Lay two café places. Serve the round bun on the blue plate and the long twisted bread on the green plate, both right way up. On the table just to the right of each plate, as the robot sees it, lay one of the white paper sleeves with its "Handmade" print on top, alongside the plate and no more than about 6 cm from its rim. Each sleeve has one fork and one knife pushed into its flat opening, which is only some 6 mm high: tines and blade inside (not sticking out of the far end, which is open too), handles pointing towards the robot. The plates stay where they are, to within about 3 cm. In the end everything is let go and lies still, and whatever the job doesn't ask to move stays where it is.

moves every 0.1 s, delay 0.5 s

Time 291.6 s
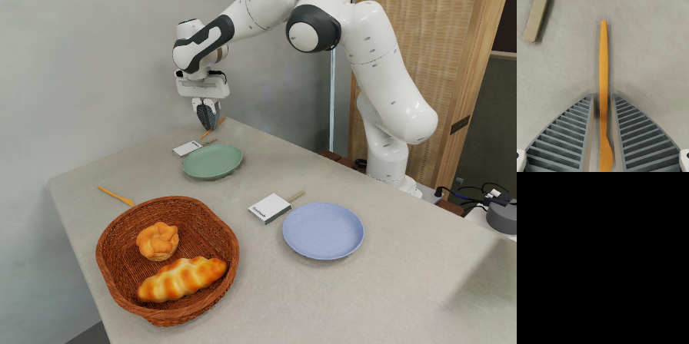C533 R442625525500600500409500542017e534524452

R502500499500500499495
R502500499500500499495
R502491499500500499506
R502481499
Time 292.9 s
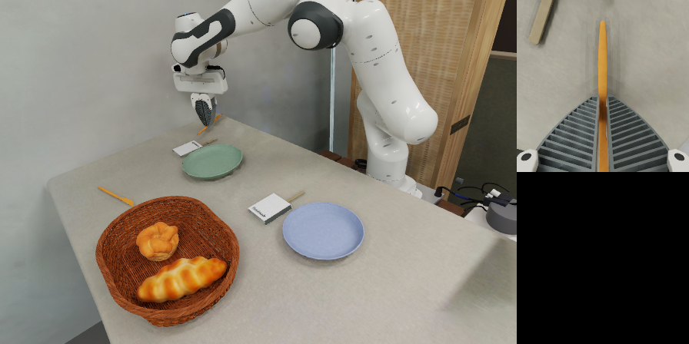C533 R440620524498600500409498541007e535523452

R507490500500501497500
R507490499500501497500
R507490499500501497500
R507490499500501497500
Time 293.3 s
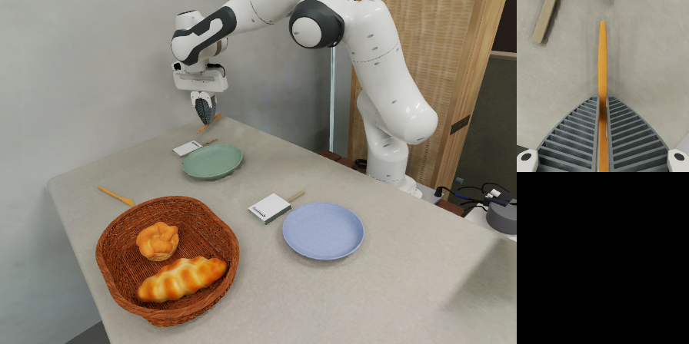C533 R440619524497600500409498541007e536523453

R507490499500501497500
R507490499500501497500
R506491500501502497500
R504493501
R502496501
R502499501
R501500501
hold
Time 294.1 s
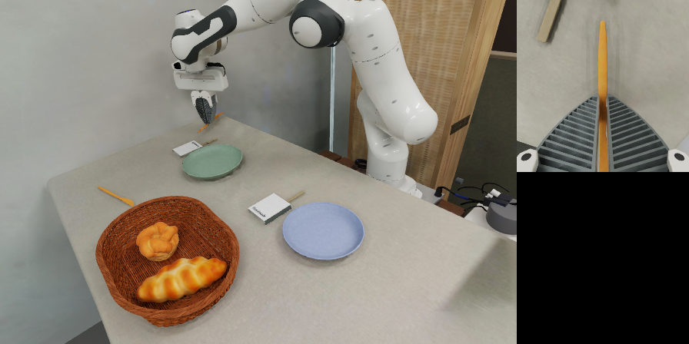C533 R441618524499600499409499541007e536523453

R502499500500505499507
R502498500500509499500
R502497500500517500500
R502496500501522500500
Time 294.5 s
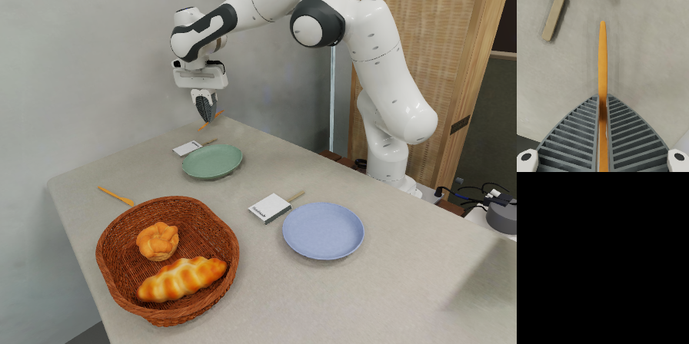C533 R442617524500600500409500542007e537522453

R502496498501526500500
R502495496500528500500
R502495494500528500500
R502496494500529500500
R502496494500529500500
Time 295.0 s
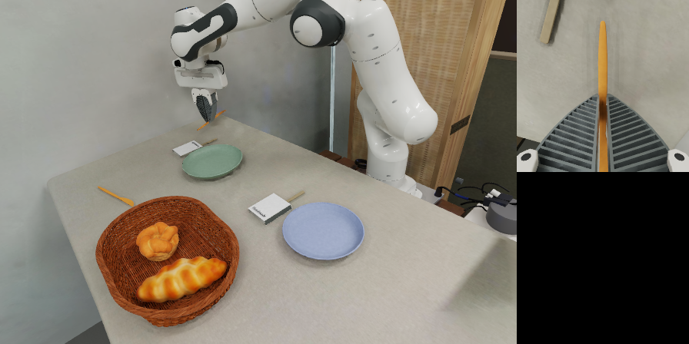C533 R442616524500600500414500550007e537522453

R502496494500529500500
R501497494499529500500
R501497494499529500500
R501497493499529501500
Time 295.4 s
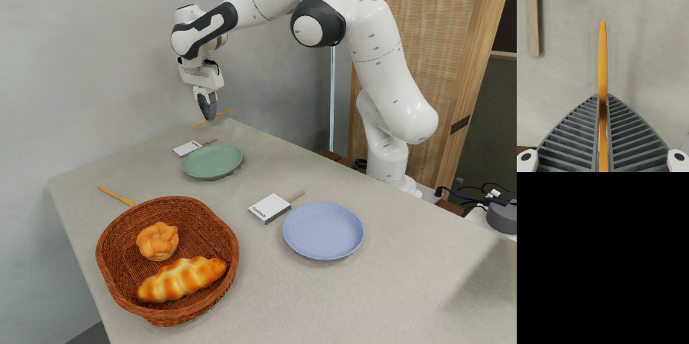C533 R443615525500600500430500572007e537522452

R500497494500529501500
R500498493500529501500
R500499492499530501500
R501500492499530501500
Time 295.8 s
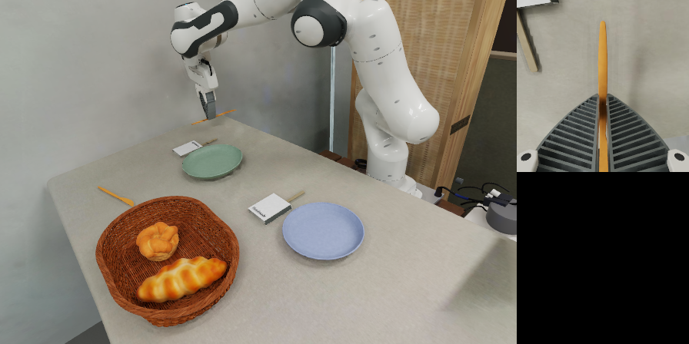C533 R444613524501600501454500589007e537522451

R502501493499530501500
R502501493500529501500
R502502493500529501500
R502502492499529501500
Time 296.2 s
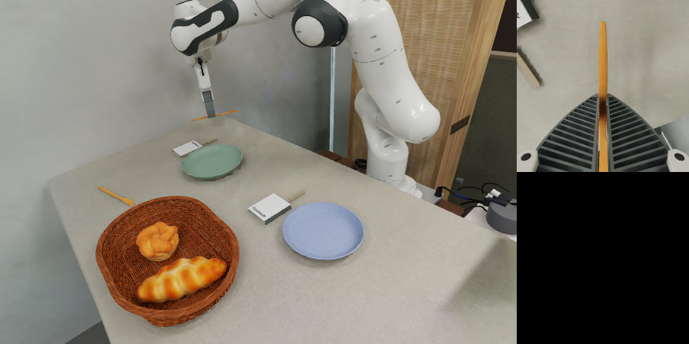C533 R445612524501600501481499598007e538521450

R501502492499530501500
R502502493499530501500
R502502493500530500500
R502502493500529500500
